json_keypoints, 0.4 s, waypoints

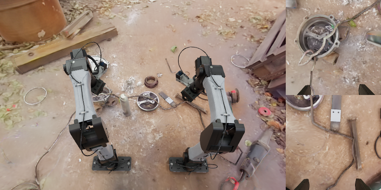R 304 -192 228, 22 10 -97, 69 -72 8, 62. L 311 282 263, 30 0 -95, -44 -89 -13, 62. Camera -149 48 908, 55 0 -84, 1 -100 1
{"right": {"points": [277.8, -204.0, 344.2, 276.1, -162.9, 224.4, 332.1, -221.8, 231.1]}, "left": {"points": [274.8, 282.7, 377.2, 292.7, 245.8, 257.2, 328.9, 318.6, 268.3]}}

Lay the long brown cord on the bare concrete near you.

{"right": {"points": [301.7, -177.1, 307.6, 281.9, -153.4, 186.3, 346.1, -183.7, 190.7]}, "left": {"points": [299.9, 298.0, 367.7, 310.1, 274.6, 245.3, 354.4, 327.9, 259.2]}}
